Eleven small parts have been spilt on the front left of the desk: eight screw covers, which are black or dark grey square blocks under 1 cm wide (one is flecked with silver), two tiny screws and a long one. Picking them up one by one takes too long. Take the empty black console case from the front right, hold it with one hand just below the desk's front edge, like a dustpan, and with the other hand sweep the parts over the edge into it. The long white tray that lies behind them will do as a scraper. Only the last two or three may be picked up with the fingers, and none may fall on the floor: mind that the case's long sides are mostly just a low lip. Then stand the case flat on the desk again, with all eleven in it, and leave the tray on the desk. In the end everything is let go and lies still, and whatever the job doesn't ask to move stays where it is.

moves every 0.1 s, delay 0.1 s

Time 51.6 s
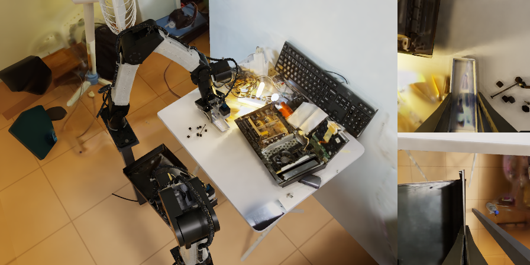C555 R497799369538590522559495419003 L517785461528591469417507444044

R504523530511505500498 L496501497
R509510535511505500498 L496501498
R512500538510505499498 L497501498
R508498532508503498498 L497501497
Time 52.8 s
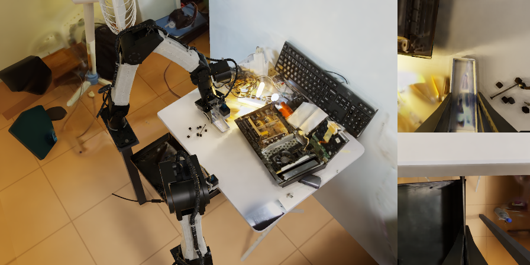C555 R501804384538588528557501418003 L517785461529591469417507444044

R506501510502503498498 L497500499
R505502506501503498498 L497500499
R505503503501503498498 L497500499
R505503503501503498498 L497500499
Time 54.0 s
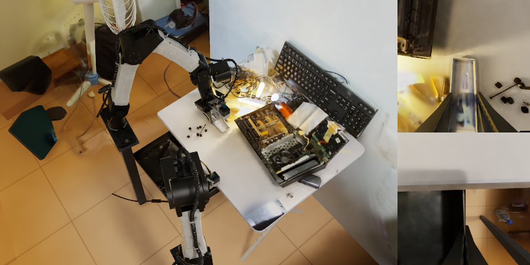C555 R502804387540588528556501417003 L517785461528591469417507444044

hold
hold
hold
hold
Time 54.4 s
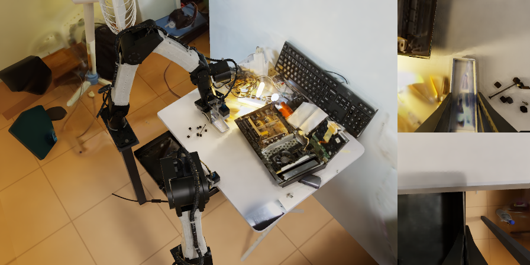C555 R502804387540587529555502417003 L517785461528591469417506444044

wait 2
L496501496
L491501491
L485502487
L484502485
L485502485
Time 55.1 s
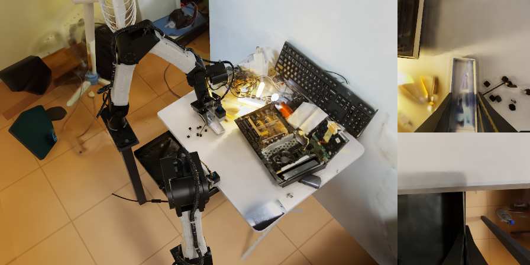C555 R502804387540587529555502417003 L511785457526591468416504446043

L486502486
L487502486501498497490
L488502486501498497490
L488502486501498497490
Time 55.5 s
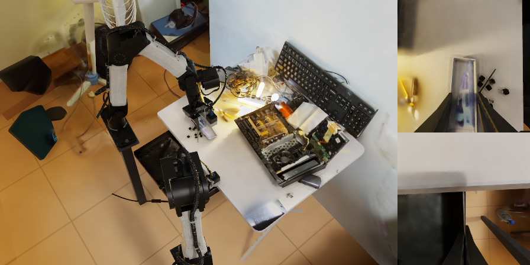C555 R502804387540587529555502417003 L503785451525591468416504446043

L488502486500498497490
L488502487500498497490
L487501487500497497490
L487501486501497498490
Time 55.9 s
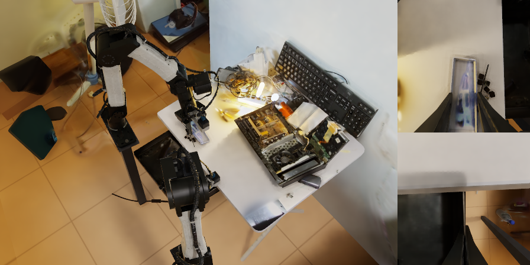C555 R502804387540587529555502416003 L497785447525591468415505447043

L487501485501497498490
L489501487501497498490
L491501490500497497490
L494501492500497497490
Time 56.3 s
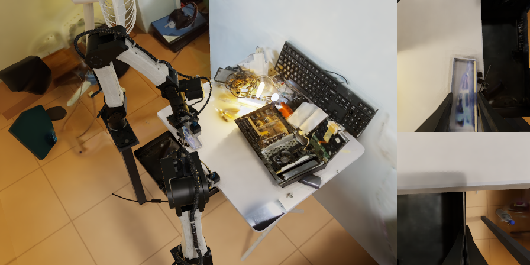C555 R502804387540587529555502416003 L490786441525591468415504447043

L499501495500497497490
L501501495500497497490
L502501496500497497490
L500501495500497497490
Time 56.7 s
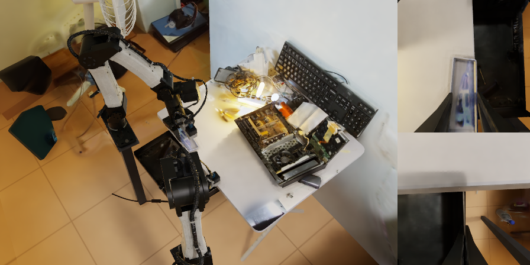C555 R502804387540587528555502416003 L487786440525591468416505446043

L500501495500498497490
L499501495500498498490
L500501495
L502501497
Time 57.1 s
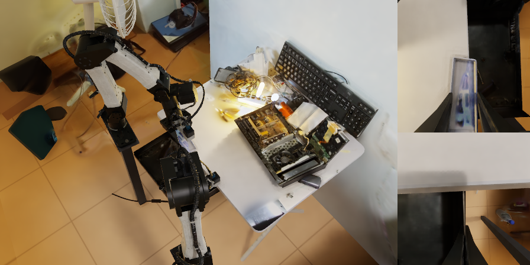C555 R503804387540587528555502416003 L485786438526591468416505446043

L504501498
L505501499
L505501500
L505501500
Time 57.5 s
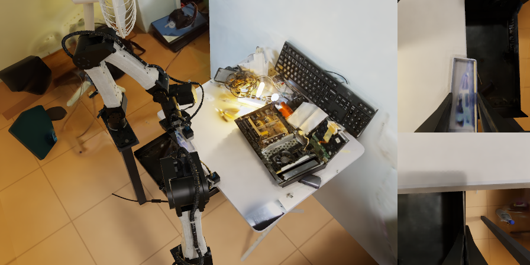C555 R503804387540587528555502416003 L485786438526591469416505446043

L505501500
L505501500
L505501500
R497502487 L507492501
R494504473 L509484503
R493505464 L517484515
R492504465 L529484527500499497490
R493501480503502500498 L535485528500499494490
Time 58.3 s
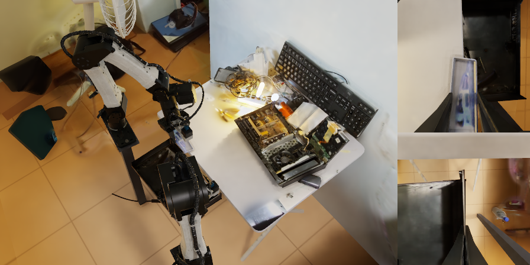C555 R501806375539588526557498418003 L484785441521593470417501444043

R495487486504503500498 L540487530500502492490
R497475488505504500498 L541488530499504491490
R500475487503504500498 L540488527499504490490
R505471484499504498498 L541488528499504490490
